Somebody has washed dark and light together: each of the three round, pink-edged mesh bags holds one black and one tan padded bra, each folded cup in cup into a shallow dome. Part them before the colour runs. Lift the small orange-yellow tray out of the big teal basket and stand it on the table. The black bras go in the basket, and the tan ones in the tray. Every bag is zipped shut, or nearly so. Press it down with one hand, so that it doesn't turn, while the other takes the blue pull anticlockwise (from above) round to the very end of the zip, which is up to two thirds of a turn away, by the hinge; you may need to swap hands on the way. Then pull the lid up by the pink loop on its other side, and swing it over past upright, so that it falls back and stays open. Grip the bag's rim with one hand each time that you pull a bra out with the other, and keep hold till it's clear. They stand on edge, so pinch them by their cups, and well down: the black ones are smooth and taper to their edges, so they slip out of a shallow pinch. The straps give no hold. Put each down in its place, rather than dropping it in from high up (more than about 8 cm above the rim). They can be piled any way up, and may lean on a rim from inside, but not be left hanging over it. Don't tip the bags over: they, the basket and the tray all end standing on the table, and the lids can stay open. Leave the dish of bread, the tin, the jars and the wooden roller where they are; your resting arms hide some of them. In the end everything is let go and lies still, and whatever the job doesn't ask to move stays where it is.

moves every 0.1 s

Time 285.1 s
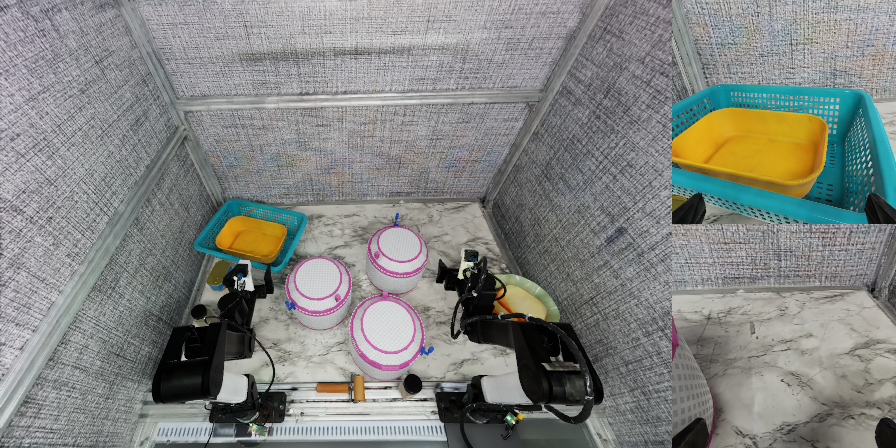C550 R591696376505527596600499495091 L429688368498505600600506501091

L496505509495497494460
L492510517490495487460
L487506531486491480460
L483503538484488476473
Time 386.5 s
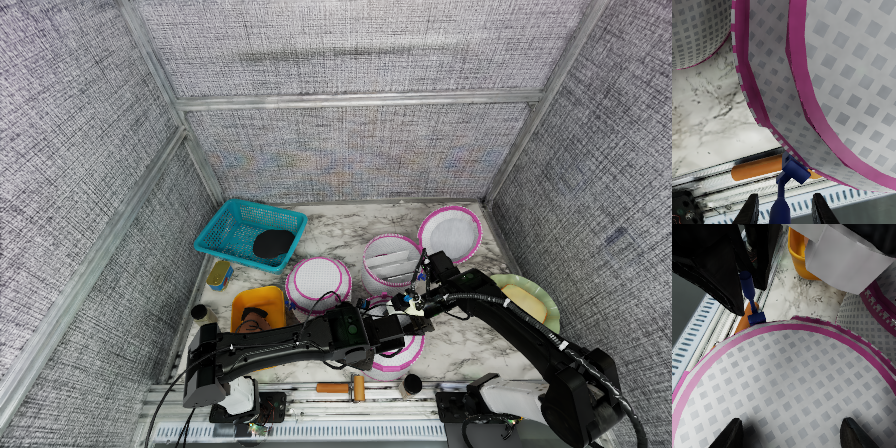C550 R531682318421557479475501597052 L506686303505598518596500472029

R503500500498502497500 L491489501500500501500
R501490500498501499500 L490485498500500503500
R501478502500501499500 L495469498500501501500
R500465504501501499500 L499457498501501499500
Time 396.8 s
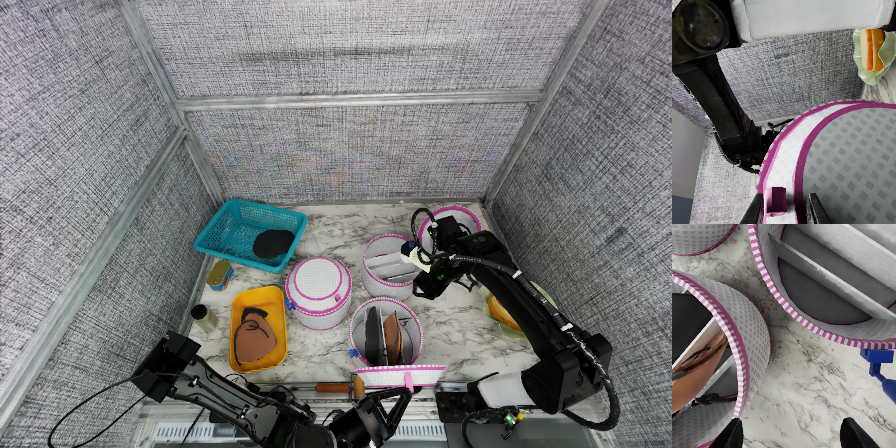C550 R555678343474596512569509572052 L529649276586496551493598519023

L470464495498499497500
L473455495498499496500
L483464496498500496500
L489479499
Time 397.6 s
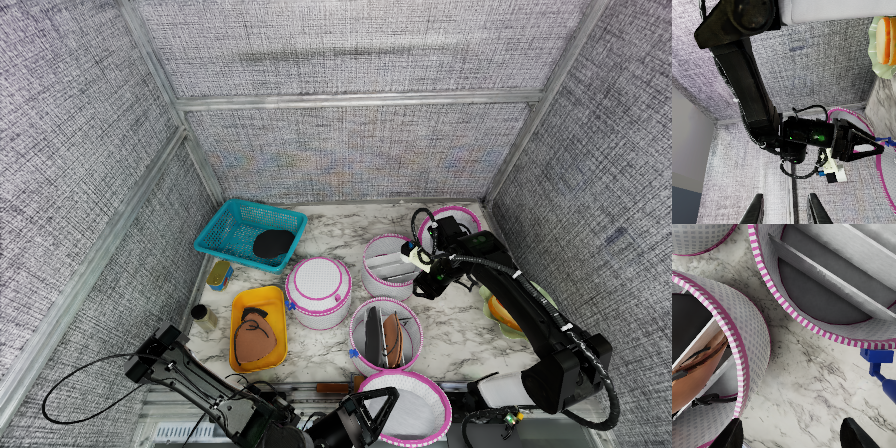C550 R555678343474596512569509572052 L522638274585494552496598518023

L496495499
L497495500
L498496501
L499497500
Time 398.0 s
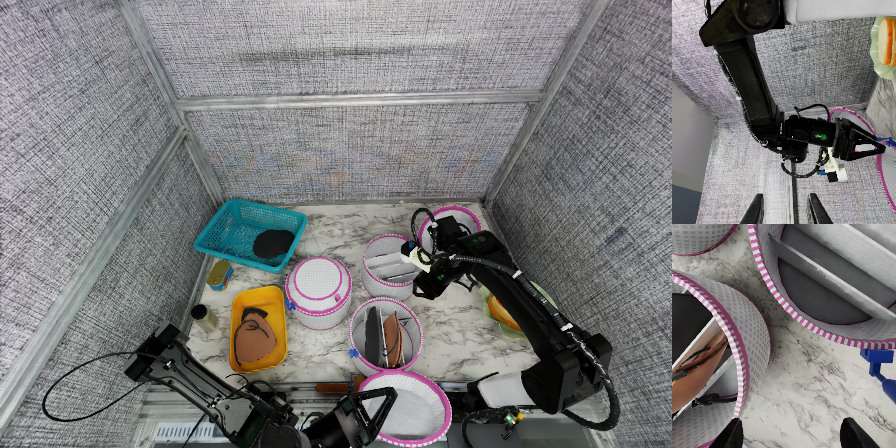C550 R555678343474596512569509572052 L521637274585493552497598518023

hold
hold
R500501499500501500476 L503506503493500500540
R499501499500502499476 L506513506487500500540
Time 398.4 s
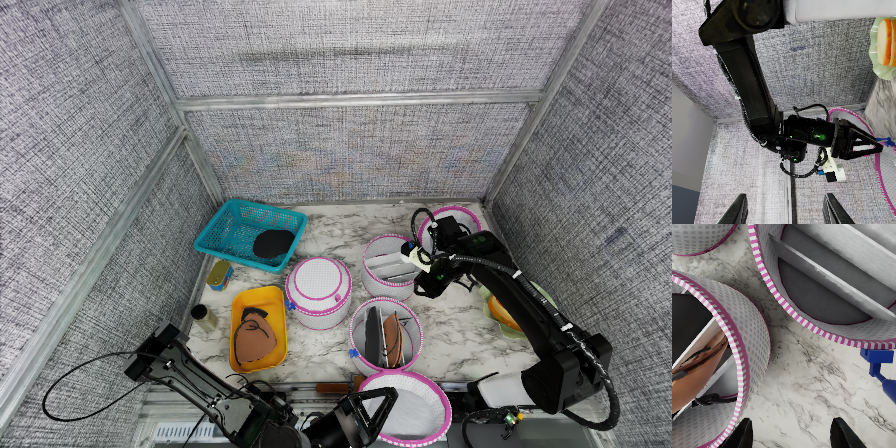C550 R555678343474596513569509572035 L522638274585494552498599515052

R499502497499502499487 L509521512479499500522
R499503496499503498500 L510526517473497500500
R500505495499504497500 L511531521466495500500
R500506494499504496500 L511535521462494500500
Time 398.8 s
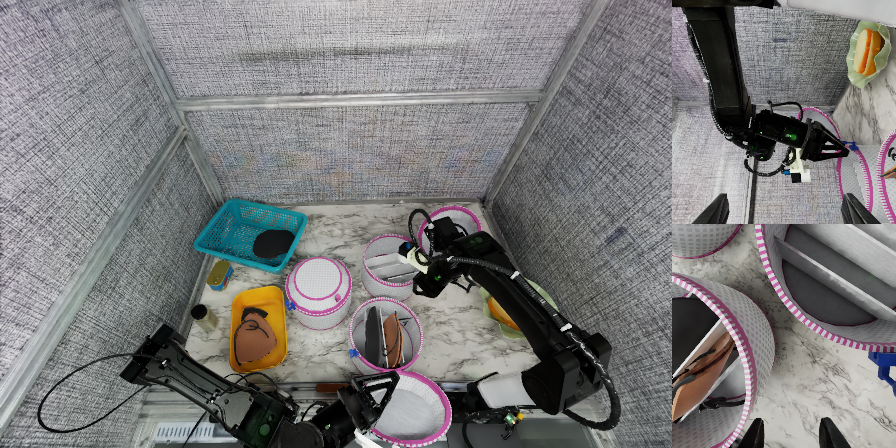C550 R553678342474596512569510571029 L523641280583505556501599490063

R501507493499505495500 L510540522459491500500
R502508491499505495500 L507544523457488500500
R503508491499505495500 L504545524456484500500
R503507491499505495500 L501544524455480499500
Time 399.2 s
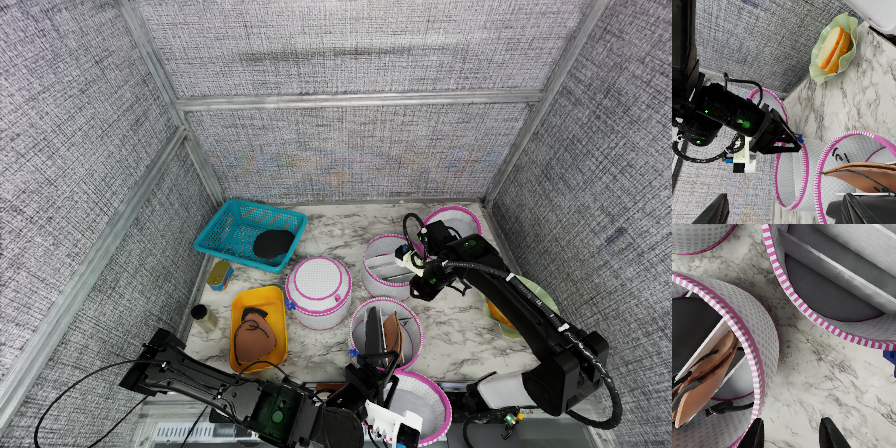C550 R551680340478597512571508570029 L526649287576526560508588452063

R503506492500505495500 L498543524455476499500
R503506491500505495500 L495543524455473498500
R503506491500505495500 L492543524457469498500
R503506491500505495500 L489542523458465498500
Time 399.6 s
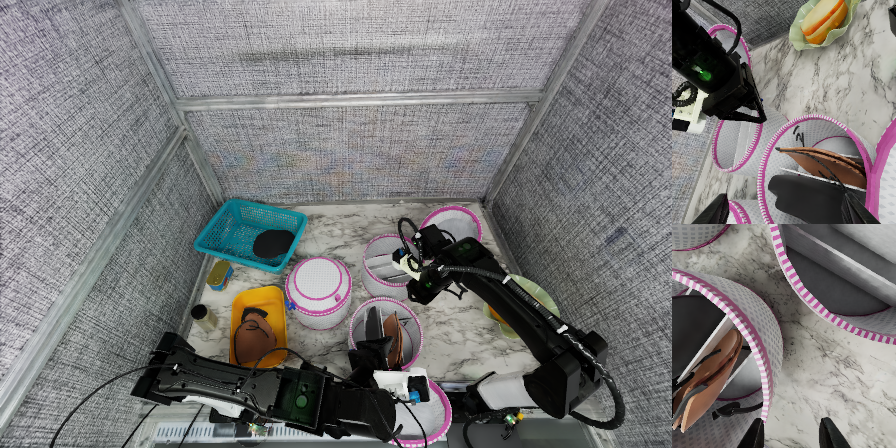C550 R550681338481597512573506568029 L527657295562548563529560426063

R504506492500505495500 L487541522461462498500
R504506492500505495500 L485539521463460499500
R504506492500505495500 L482538521466457499500
R504506492500504495500 L481536520468455499500
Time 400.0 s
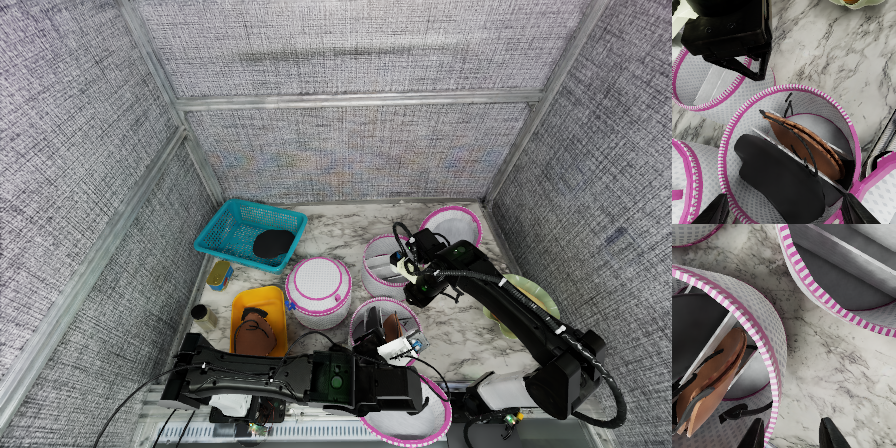C550 R549682336484598511575504566029 L527665302542567562561530426063

R504506492499504495500 L479535519472453500500
R504506492499504495500 L478535518474452501500
R504508491499504495500 L477533517478451501500
R504509491499503495500 L476531516480451502500
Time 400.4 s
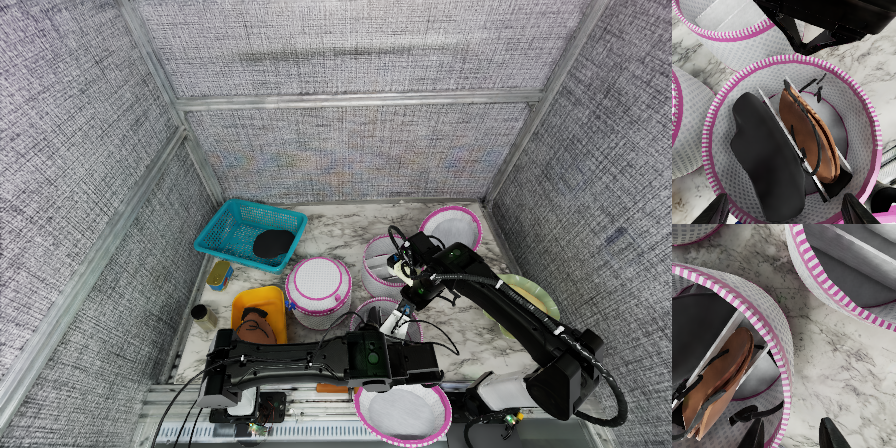C550 R547683334486598511576504565029 L526672309519580556589510456063

R505509492499503495500 L477528514484454503500
R505508493499503495500 L478525513487457504500
R505507494499503495500 L480523511490465505500
R505508494499502495500 L481520510492470506500
